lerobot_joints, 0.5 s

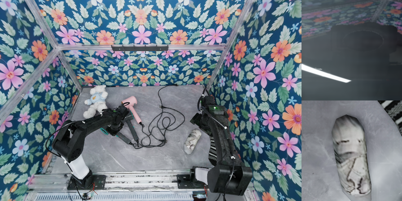R joints -7 72 73 -77 6 39, 241 -349 189, 18 -15 -97, -70 -71 -2, 89. L joints -30 102 67 -54 -16 -85, 293 189 44, 14 24 -96, 82 -58 -3, 33. Camera -109 -48 883, 62 -1 -78, -1 -100 1
{"right_j1.pos": -6.8, "right_j2.pos": 72.3, "right_j3.pos": 72.9, "right_j4.pos": -77.0, "right_j5.pos": 6.2, "right_j6.pos": 38.6, "right_grip.pos": 93, "left_j1.pos": -30.2, "left_j2.pos": 102.0, "left_j3.pos": 67.4, "left_j4.pos": -54.3, "left_j5.pos": -16.1, "left_j6.pos": -84.6, "left_grip.pos": 34}

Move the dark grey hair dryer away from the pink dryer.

{"right_j1.pos": -6.4, "right_j2.pos": 73.7, "right_j3.pos": 73.3, "right_j4.pos": -75.6, "right_j5.pos": 8.2, "right_j6.pos": 38.6, "right_grip.pos": 94, "left_j1.pos": -27.1, "left_j2.pos": 91.3, "left_j3.pos": 72.7, "left_j4.pos": -66.5, "left_j5.pos": -16.0, "left_j6.pos": -74.5, "left_grip.pos": 0}
